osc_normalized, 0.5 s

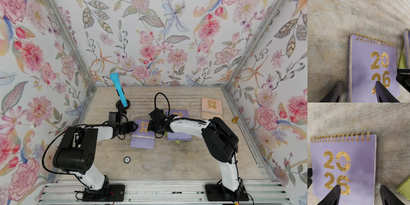R 346 61 31, 34 34 -88, -10 -91 -39, 60. L 358 189 29, 47 -53 -71, -8 -82 57, 50. Camera -61 60 798, 64 0 -77, 0 -100 0

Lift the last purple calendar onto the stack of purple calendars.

[-0.027, 0.048, -0.020, 0.024, 0.015, 0.025, -0.31, -0.037, -0.071, -0.032, -0.003, 0.032, -0.024, -0.06]
